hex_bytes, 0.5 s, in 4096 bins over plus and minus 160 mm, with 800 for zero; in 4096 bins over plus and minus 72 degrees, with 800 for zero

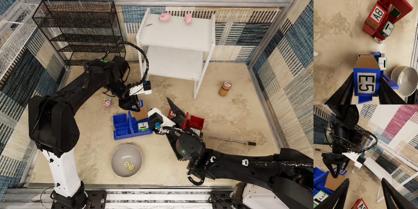R 10 503 295, -39 -5 92, 79 -53 31, 72. L -95 619 366, 47 87 -11, 17 -22 -96, 44. Camera 744, -1 86 52, 100 1 0

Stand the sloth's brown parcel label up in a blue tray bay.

8008008008008008003C980F7A07F0800800800A72
